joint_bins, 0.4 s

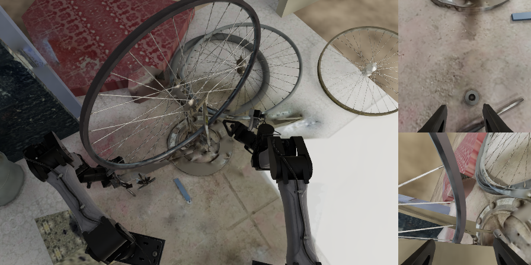R joints 13 175 92 62 -40 48, 523 0 227, 56 78 -28, 23 -47 -85, 72. L joints 55 179 94 -16 39 109, 267 429 76, 40 -50 -77, -77 -63 1, 45. Camera 42 28 1194, 40 8 -91, 21 -98 0

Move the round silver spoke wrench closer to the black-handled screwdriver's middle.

done
